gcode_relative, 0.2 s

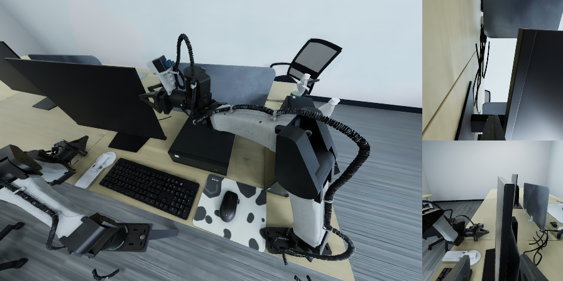R 383 188 331, 18 98 10, 98 -18 -5, 50. L 414 669 60, 98 -22 2, -1 5 100, 0. Camera 24 -37 543, 60 3 -80, 2 -100 -3

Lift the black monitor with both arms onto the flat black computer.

T1 G91 G1 X3.9 Y15.1 Z1.1 A-0.1 B0.0 C-0.1 S50.3
T2 G91 G1 X22.7 Y-4.6 Z-1.4 A0.1 B-0.1 C-0.1 S0.0
